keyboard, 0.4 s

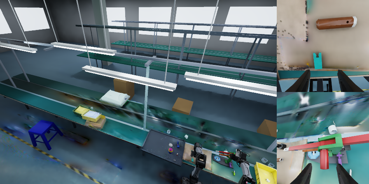R 1162 1533 912, 15 68 72, 90 21 -39, 49. L 756 1679 991, 13 98 13, 93 -7 -37, 54. Camera 1754, 0 54 84, 100 0 0

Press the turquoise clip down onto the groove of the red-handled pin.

L> a1
